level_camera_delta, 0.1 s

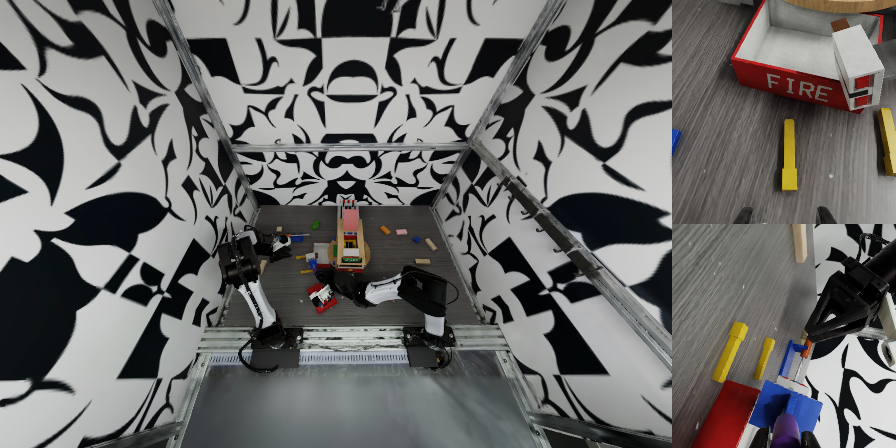R -76 806 346, -77 37 51, -34 -93 15, 14. L -231 837 478, 78 60 20, 24 1 -97, 30. Camera 904, 1 78 62, 100 -1 0

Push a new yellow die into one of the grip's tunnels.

R495491501502498505486 L500502499499500500501
